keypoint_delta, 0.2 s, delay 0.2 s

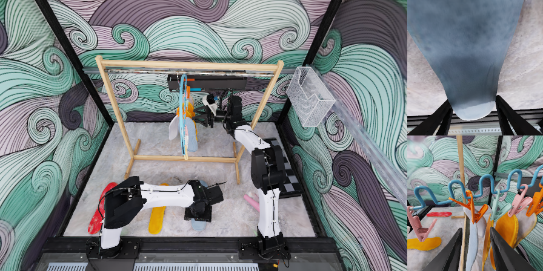R -41 559 611, -99 1 12, 12 -4 99, 43. L -26 854 247, 1 100 -4, 100 -2 -8, 68. Camera 877, 0 76 65, 100 1 0

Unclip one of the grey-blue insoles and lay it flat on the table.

R492497503500497492499500501 L502502500489502497498497495
